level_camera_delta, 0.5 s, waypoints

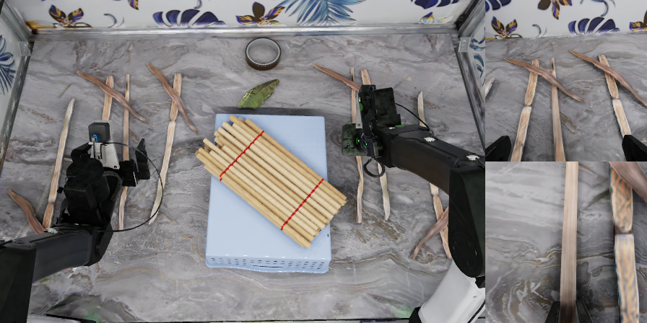R 259 823 426, 3 87 49, 100 -1 -3, 14. L -263 746 374, 0 36 93, 100 3 -2, 94. Camera 838, -1 91 41, 100 1 0

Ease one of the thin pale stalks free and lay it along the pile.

R499490494494500501486 L500500500
